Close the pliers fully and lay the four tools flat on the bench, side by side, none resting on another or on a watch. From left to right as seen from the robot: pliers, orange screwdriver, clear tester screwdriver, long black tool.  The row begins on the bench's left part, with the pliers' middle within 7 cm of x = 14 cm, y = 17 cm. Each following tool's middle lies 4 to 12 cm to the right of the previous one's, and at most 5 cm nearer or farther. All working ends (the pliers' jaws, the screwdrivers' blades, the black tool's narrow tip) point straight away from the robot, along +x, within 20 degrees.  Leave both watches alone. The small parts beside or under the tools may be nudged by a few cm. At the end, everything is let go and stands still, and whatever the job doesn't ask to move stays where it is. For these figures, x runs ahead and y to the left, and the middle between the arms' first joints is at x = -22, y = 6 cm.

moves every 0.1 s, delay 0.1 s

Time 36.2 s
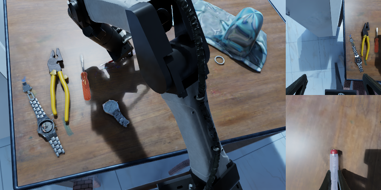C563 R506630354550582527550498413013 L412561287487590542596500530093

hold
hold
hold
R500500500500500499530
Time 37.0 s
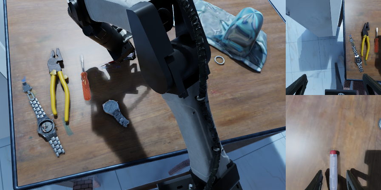C563 R507629354551582527550497413042 L412561287487590542596500530093

R497464502
R498466501500493502506
R499471500498486503506
R499483499495468504500
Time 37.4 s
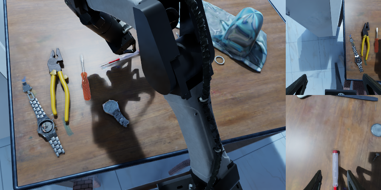C563 R506619354550582529551499414045 L412561287487590542596500530093

R496494502492452507500
R490502507489437509500
R483502516489428511500
R478501520488422511500
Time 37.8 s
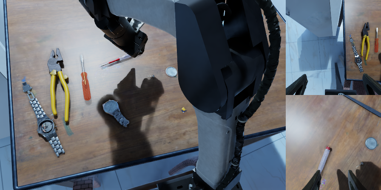C563 R510616349534587536582492443047 L412561287487590542596500530093

R474501518487417509500
R472501514487414506500
R474502508487413504500
R476500505487413502500
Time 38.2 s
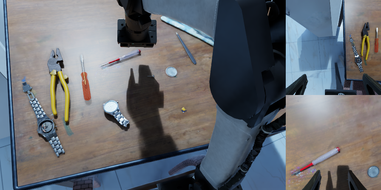C563 R510616351503595531599493511047 L412561287487590542596500530093

R478502504487413499500
R483510499487413494500
R487514493487414491500
R489515493491415489500
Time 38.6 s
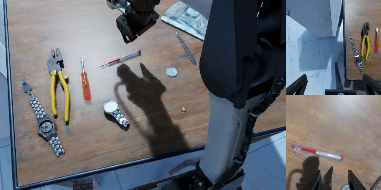C563 R506613356489598517561493579047 L412561287487590542596500530093

R490515497494416488500
R491522499497423489500
R492529500500429489500
R495539495498446492500
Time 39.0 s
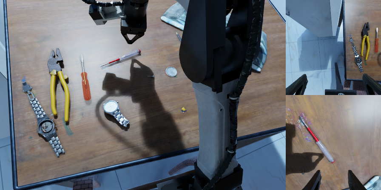C563 R505615357495600507490492599047 L412561287487590542596500530093

R497545494496462494500
R499547493494477497500
R498546493493487499500
R496536495494492501500
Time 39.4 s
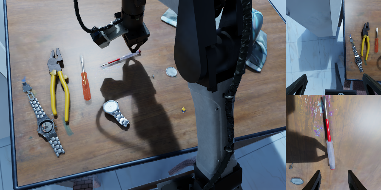C563 R506623354502600503456498590047 L412561287487590542596500530093

R494528497495495502500
R493521499496496503500
R493519498496497503500
R493519497496497503500
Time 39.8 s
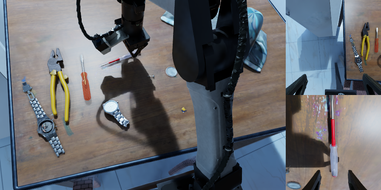C563 R507626354503600502453500588047 L412561287487590542596500530093

R493519497496497503500
R493519497496497503500
R493517498496497503500
R493516497496498503500
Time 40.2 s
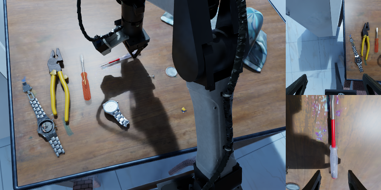C563 R507628354503600502452500588047 L412561287487590542596500530093

R495511497497499502500
R496504498
R497500499
hold
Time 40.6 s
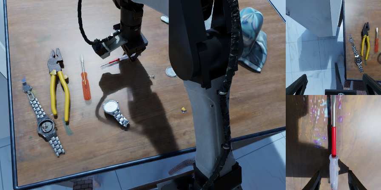C563 R506631353502600499451502587047 L412561287487590542596500530093

hold
hold
hold
R501499500500500500460
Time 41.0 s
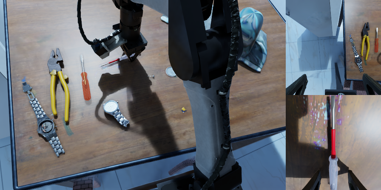C563 R505631353501600499450501587047 L412561287487590542596500530093

R501499500500500500460
R501499500500500500472
R501499500500500500488
R501499500500500500489
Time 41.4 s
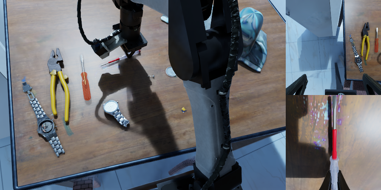C563 R505631353501600499450501587013 L412561287487590542596500530093

R501499500500500500489
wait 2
R501484500
R501469500
R500452501
R500440502
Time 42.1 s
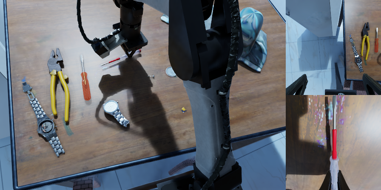C563 R505629353501600498450503587013 L412561287487590542596500530093

R499444496500507500490
R500452488499513500490
R495468477498531499490
R489478471498547500490
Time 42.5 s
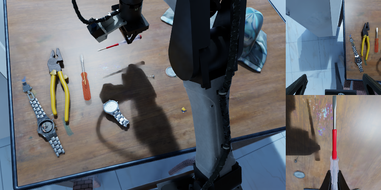C563 R504616354501600499456501590013 L412561287487590542596500530093

R483482467501562500490
R481484467502571500490
R479485472504577501490
R477485478506580502490
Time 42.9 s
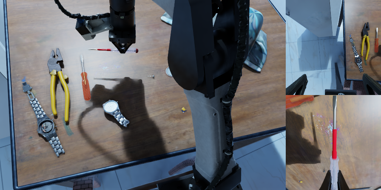C563 R499614342504600495506505600013 L412561287487590542596500530093

R474490482508582504490
R472494484509582506490
R472504489509574507490
R472513494509566508490
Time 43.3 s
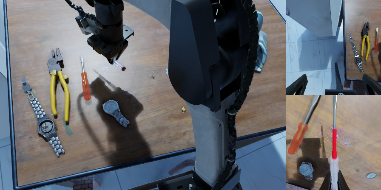C563 R493615333504600496571500571013 L412561287487590542596500530093

R481520499507548506490
R489523502506533504490
R493518506506520504490
R495515507505512503490
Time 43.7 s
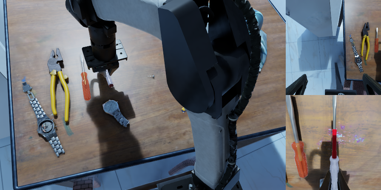C563 R490625328503600496594499534013 L412561287487590542596500530093

R495510507505507502490
R495508507504505502490
R497507506503504501490
R498506504502503500490
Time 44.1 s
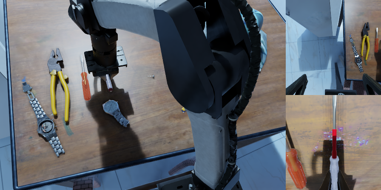C563 R490629328502600497596499528013 L412561287487590542596500530093

R498504504502502500490
R498504504502502500490
R498503504502502500490
R498503505502502500490
